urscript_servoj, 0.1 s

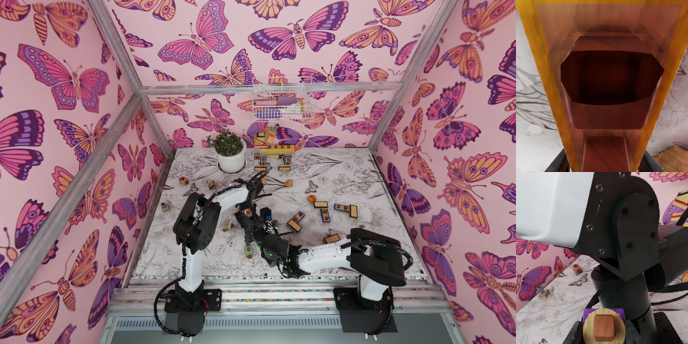R joints 74 101 47 51 45 18, 241 101 200, 87 48 -5, 45 -84 -29, 31. L joints -32 115 79 -59 9 -60, 280 100 21, -16 -10 -98, 49 -87 1, 48. Camera -121 59 908, 62 1 -79, -1 -100 -2
servoj([1.2994, 1.7644, 0.8155, 0.8951, 0.7878, 0.3229]) # right
rq_move(169) # right
servoj([-0.5541, 2.0118, 1.3845, -1.0289, 0.1635, -1.0549]) # left
rq_move(120) # left

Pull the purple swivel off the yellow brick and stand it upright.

servoj([1.2989, 1.7772, 0.8147, 0.8950, 0.7847, 0.3173]) # right
rq_move(255) # right
servoj([-0.5536, 2.0099, 1.3899, -1.0411, 0.1606, -1.0546]) # left
rq_move(116) # left
